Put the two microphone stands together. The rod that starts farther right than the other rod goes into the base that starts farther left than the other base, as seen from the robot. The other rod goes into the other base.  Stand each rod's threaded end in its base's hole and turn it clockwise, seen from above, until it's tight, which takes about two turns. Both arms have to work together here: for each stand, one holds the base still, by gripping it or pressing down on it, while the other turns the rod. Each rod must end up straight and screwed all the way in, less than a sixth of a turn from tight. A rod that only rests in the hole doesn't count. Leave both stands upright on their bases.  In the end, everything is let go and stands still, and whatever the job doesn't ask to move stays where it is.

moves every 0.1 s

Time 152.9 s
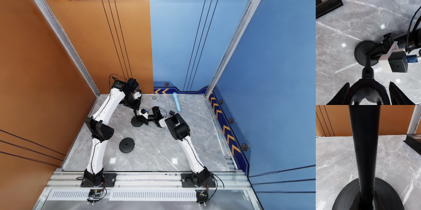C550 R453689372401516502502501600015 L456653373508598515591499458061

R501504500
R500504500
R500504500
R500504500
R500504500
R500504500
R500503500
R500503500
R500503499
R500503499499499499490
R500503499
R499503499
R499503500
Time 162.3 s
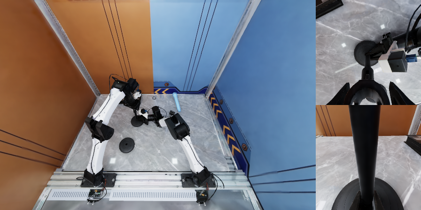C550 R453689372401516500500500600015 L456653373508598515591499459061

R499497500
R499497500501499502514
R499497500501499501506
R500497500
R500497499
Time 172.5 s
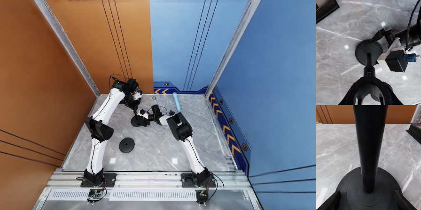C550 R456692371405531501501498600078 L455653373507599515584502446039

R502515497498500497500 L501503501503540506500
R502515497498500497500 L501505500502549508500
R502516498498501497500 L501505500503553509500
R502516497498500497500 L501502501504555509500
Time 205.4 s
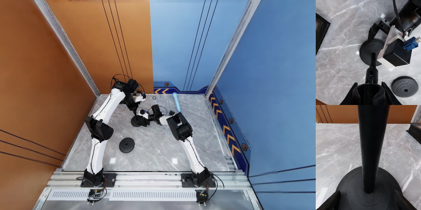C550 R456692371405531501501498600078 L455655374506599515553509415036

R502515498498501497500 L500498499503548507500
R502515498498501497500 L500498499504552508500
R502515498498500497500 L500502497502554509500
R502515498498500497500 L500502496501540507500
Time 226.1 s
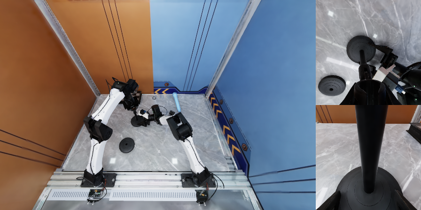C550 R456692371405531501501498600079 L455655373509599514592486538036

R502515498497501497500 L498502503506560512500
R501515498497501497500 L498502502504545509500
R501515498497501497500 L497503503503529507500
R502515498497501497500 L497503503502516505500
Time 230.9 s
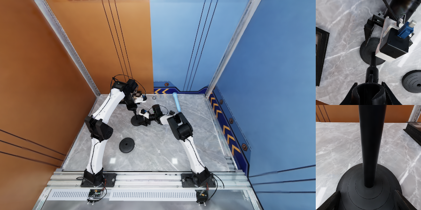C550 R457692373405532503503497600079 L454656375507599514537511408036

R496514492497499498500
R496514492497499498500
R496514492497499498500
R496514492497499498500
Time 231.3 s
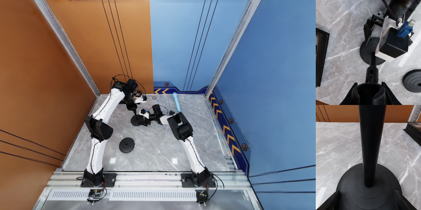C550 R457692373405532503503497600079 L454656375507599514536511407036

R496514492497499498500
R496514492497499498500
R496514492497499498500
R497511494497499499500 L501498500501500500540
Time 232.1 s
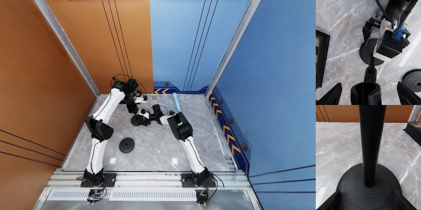C550 R457692373405532503503498600079 L455655374508598515534512407085

R499487499 L495482505506498498500
R500484499 L487483501505498498500
R501480499 L478488498504498499500
R502478498502498503500 L464492492
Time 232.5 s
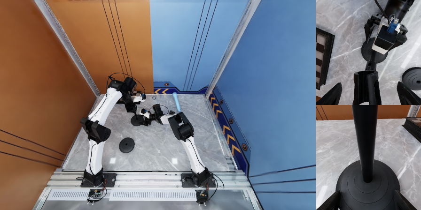C550 R459692373407536505505500600079 L452650372510598519534514407085

R503477497502497504500 L456493492502497500500
R502475497503496505500 L460495495502498500500
R508471497504496505500 L466500489500493497500
R513464499507495506500 L471504480496487495500
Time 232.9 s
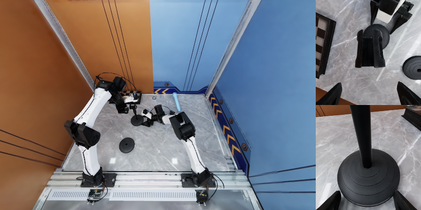C550 R464695373409540505508505600079 L440647367510598519538514408085

R521453501507496507500 L476508474494483493500
R529449503506497506500 L482506475494479492500
R521449503507496507500 L489506483495482493500
R513448505504499505500 L492508483494480493500
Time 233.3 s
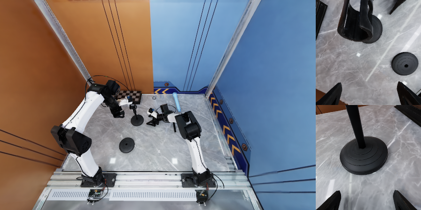C550 R477695374411545508514511598079 L435647359513598515551506414085

R505448505502501502500 L491511479492477492500
R503447506500504499500 L489513472489474492500
R504447508498507497500 L488509470490473491500
R506447512498509497500 L489508469490472491500
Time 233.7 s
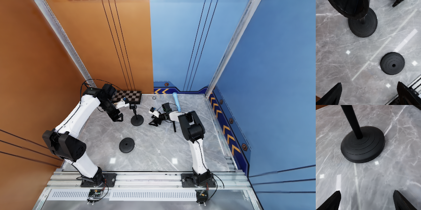C550 R483694371418557507524522595079 L433649350518598509567495426085

R507447515498511496500 L490509467489472491500
R507447515498511496463 L491509467489472491500
R507447515498512495463 L492510467488472491500
R507447514499512495480 L493510466488472491500
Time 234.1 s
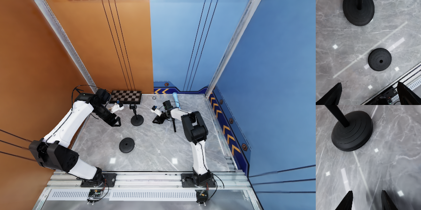C550 R491693371430571508541530586042 L430649339525597505581482444085

R507448514499512495500 L493511465487472491500
R508449514499513495500 L494511464487473491500
R508450516499513495500 L494511464486473491500
R509451515500514494500 L494511463486473491500
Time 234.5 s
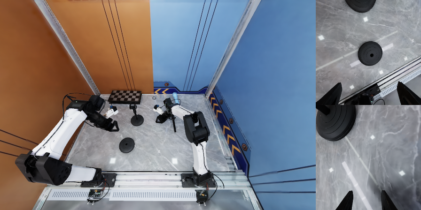C550 R499692369445584506558533575041 L428650329532595503589471466085

R508452516500514494500 L494512462485473491500
R509454515501514494500 L494512460484473492500
R509456516501515494500 L494512460484473492500
R511460516501516494500 L495513459484474492500
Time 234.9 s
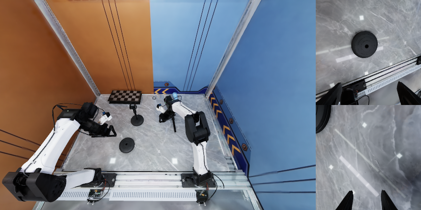C550 R507689368462593502573528562041 L426651318539592503592461491085

R512464516501517494500 L495513459483474491500
R513469515501517494500 L496513460483474491500
R513474515500518494500 L496513460483475491500
R514478514500519494500 L498512465484478492500
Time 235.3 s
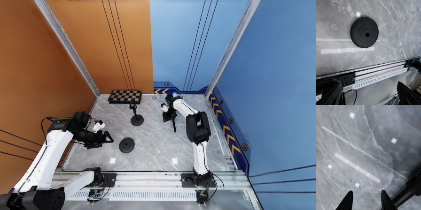C550 R517686366479598498586520546041 L424653307546589504587454516085

R514482515500519494500 L500511469486481493500
R515485513500520494500 L501509479488487495500
R513486514501519495500 L501509486490491497500
R505485516504515498500 L501508491491494498500
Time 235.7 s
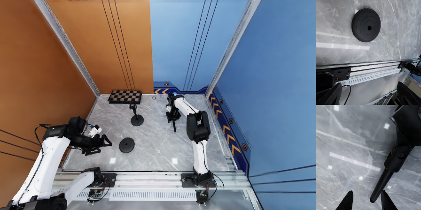C550 R527687364493599491595509529041 L424654302549587505583452527085

R501485518506513500500 L501509493492495498500
R498485520507511501500 L501509493492496498500
R496485521508510501500 L500509493493496498500
R495486522508510502500 L500507495494497499500
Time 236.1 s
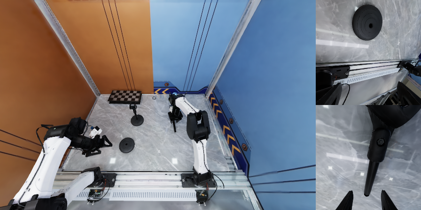C550 R532687362501599486598502519041 L424655301550587503582452531085

R491486522509508504500 L500504497496498500500
R490486522510507505500 L500502499
R490487523510506505500
R490487523510507504500
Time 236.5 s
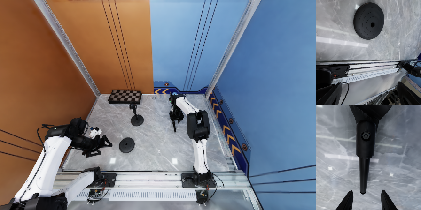C550 R535687361504599484599498514041 L424656300550587502581452534085

R491487523510507504500
R489488523511506505500
R486487524511504506500
R484487525512503507500
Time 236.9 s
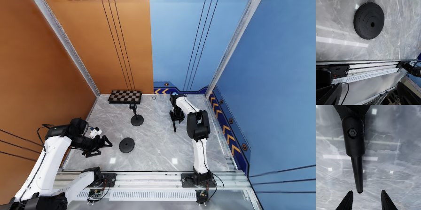C550 R537687361507598482599494510041 L424656300550587502581452534085

R483488525512502508500
R482488526512502508500
R482488526512502508500
R483489524511501508500
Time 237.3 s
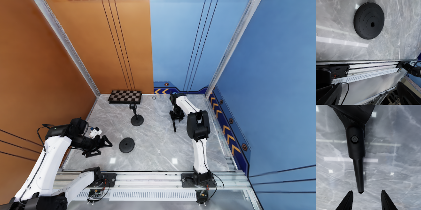C550 R536685364506599486600495509041 L424656300550587502581452534085

R485493518509501507500
R489497510506500505500
R493497506504500503500
R497497503
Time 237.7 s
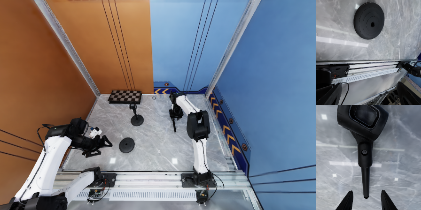C550 R533685367501600492600500507041 L424656300550587502581452534085

R499497500
R500497499
R501497499
R501497498
R501497498
R501497498
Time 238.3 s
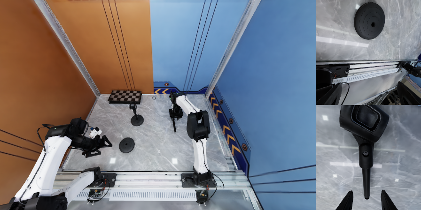C550 R533685368500600493600500507041 L424656300550587501581453534085

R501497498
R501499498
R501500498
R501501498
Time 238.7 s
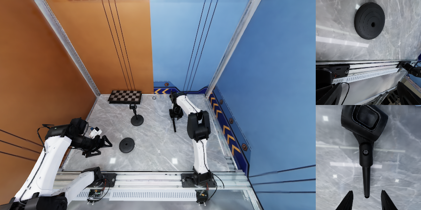C550 R533684368500600493600500507041 L424656300550587501581453534085

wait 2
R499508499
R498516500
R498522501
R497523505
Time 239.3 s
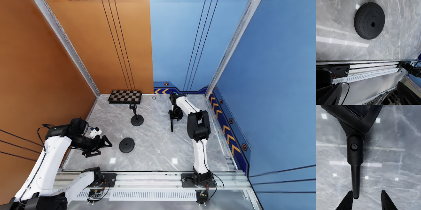C550 R534687366501600491600500507041 L424656300550587501581453534085

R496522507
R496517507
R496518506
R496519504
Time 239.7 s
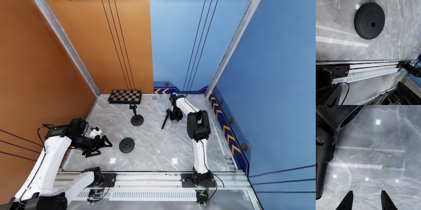C550 R533690367500600493600500507041 L424656300550587501581453534085

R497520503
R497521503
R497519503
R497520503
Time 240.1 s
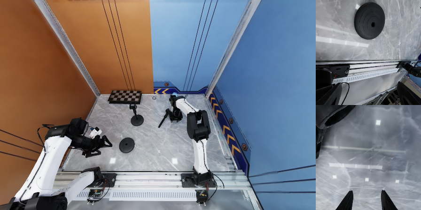C550 R533692367500600494600500507041 L424656300550587501581453534085

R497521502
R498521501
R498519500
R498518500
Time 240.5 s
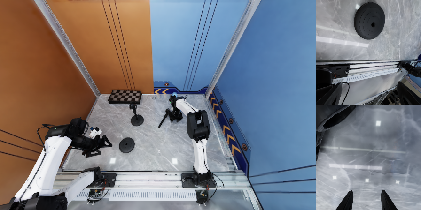C550 R533693367500600494600500507041 L424656300550587501581453534085

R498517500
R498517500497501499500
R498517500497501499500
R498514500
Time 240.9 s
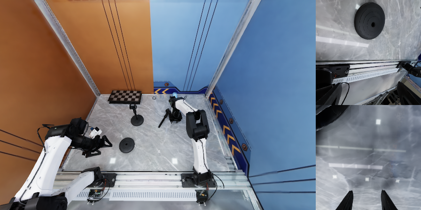C550 R533696367501600492600500507041 L424656300550587501581453534085

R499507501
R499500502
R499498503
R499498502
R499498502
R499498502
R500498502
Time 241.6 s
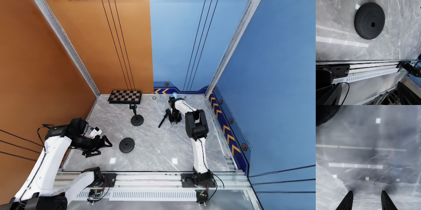C550 R533698367501600491600500506041 L424656300550587501581453534085

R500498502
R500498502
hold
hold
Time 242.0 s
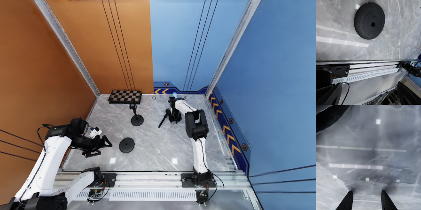C550 R532697368501600492600500506041 L424656300550587501581453534085

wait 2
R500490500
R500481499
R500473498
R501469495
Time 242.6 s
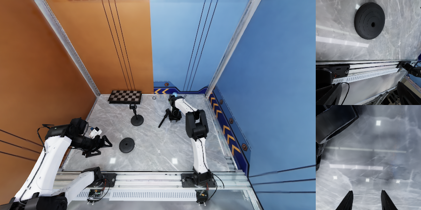C550 R532694369500600494600500506041 L424656300550587501581453534085

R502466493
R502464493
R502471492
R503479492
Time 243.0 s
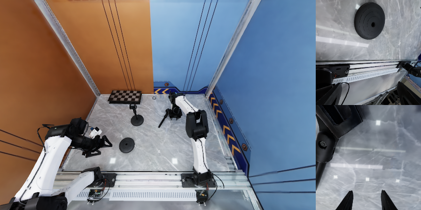C550 R532687370500600493600500506041 L424656300550587501581453534085

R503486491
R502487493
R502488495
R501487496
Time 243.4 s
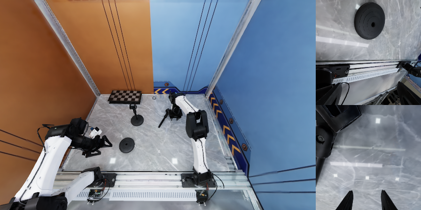C550 R532687368501600491600500506041 L424656300550587501581453534085

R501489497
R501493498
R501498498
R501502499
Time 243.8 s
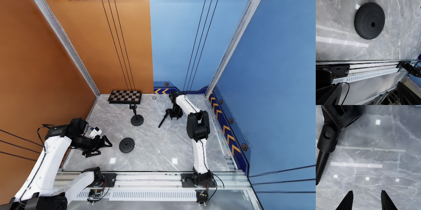C550 R532683368500600493600500506041 L424656300550587501581453534085

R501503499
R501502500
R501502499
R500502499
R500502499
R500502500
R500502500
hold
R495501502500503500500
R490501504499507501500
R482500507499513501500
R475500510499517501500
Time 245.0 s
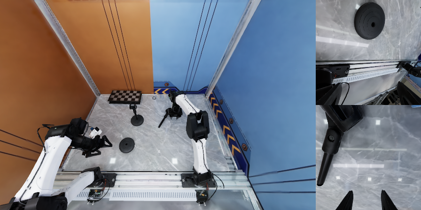C550 R530681369500600494600500500041 L424656300550587501581453534085

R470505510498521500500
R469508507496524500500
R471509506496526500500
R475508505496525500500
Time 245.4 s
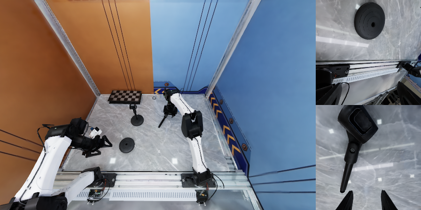C550 R521681373498600495598501480041 L424656300550587501581453534085

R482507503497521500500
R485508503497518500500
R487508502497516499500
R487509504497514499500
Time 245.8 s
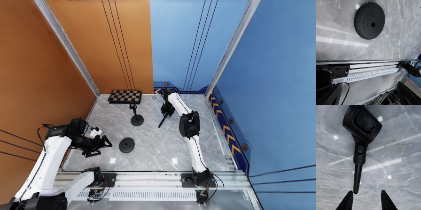C550 R516681374496600495593502464041 L424656300550587501581453534085

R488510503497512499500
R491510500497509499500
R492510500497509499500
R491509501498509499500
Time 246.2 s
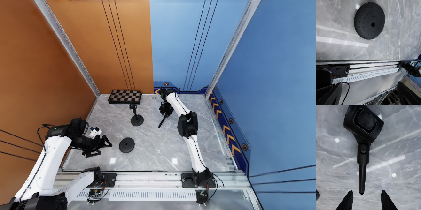C550 R514681375495600495590502456041 L424656300550587501581453534085

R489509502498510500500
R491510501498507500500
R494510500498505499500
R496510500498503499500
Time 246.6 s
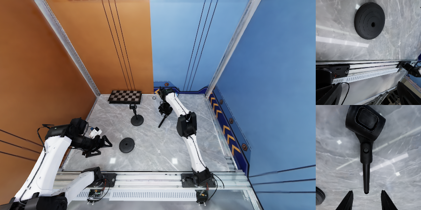C550 R512681375495600495587502451041 L424656300550587501581453534085

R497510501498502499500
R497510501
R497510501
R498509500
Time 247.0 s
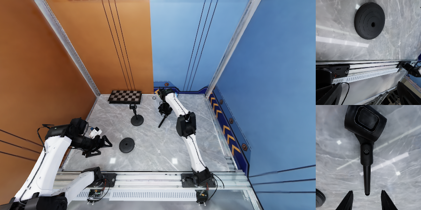C550 R512682375495600495587502450041 L424656300550587501581453534085

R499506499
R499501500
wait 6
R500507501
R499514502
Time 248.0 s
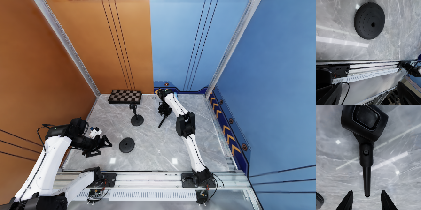C550 R512684375495600493587501450041 L424656300550587501581453534085

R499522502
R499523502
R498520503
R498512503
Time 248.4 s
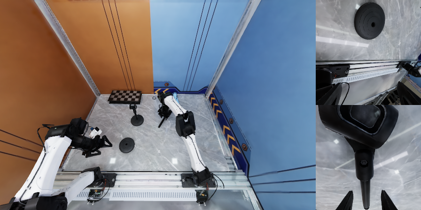C550 R512691375496600492587499450041 L424656300550587501581453534085

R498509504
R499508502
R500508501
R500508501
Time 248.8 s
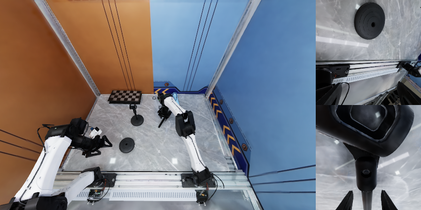C550 R511695375496600492587500450041 L424656300550587501581453534085

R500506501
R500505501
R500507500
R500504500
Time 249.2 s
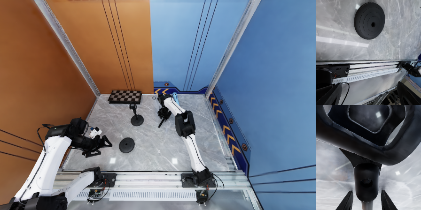C550 R511697376496600493587500450041 L424656300550587501581453534085

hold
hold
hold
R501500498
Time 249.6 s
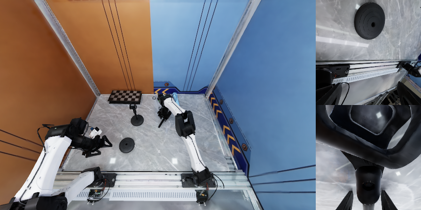C550 R511698376495600493587501450041 L424656300550587501581453534085

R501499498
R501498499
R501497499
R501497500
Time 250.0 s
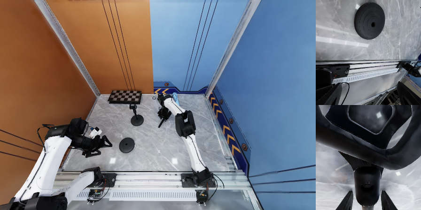C550 R511698376495600493587501450041 L424656300550587501581453534085

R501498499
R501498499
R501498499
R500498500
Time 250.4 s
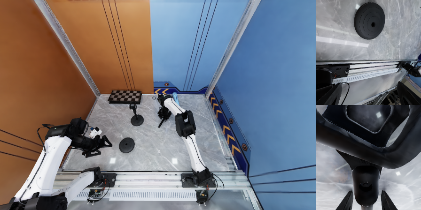C550 R511698375495600493587501450041 L424656300550587501581453534085

R500498501
R500498501500500500460
R500498501500500500460
R500498501500500500482
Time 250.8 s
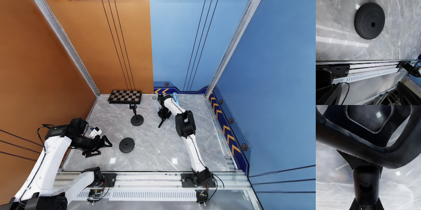C550 R511698375495600493587501450015 L424656300550587501581453534085

R500498501500500500485
R500498501500500500485
R500498501501500500485
R497488503501499501490
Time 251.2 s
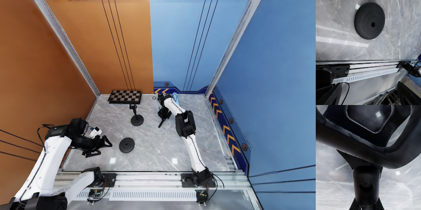C550 R511697375496600493587500450016 L424656300550587501581453534085

R494479503502497502490
R486465503504493506490
R479461500505488508490
R473458496506483511490
